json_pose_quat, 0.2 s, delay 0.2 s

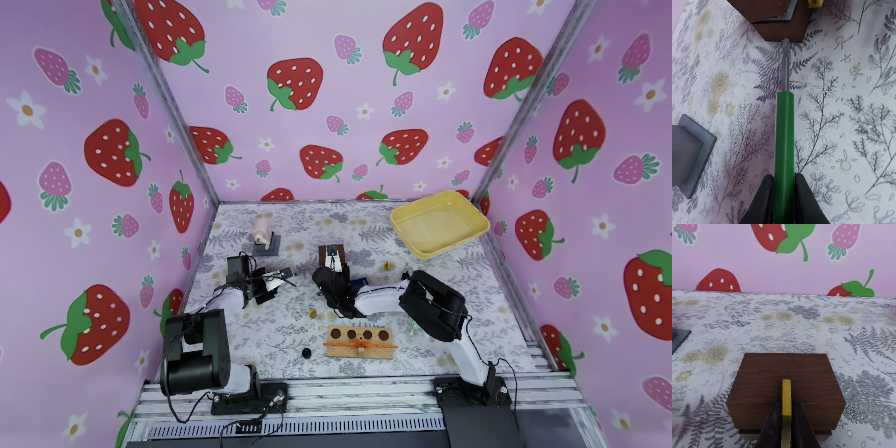R 392 73 96, 95 5 -30, 5 -100 0, 6. L 330 262 62, 55 -42 -73, -83 -36 -42, 13. Camera -128 76 911, 64 -2 -77, -3 -100 0
{"right": {"position": [0.392, 0.073, 0.096], "rotation": [0.015, -0.806, -0.022, -0.591], "gripper": 0.006}, "left": {"position": [0.330, 0.262, 0.062], "rotation": [0.000, -0.738, 0.564, -0.370], "gripper": 0.013}}

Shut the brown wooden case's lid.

{"right": {"position": [0.396, 0.075, 0.103], "rotation": [0.011, -0.794, -0.018, -0.607], "gripper": 0.004}, "left": {"gripper": 0.000}}
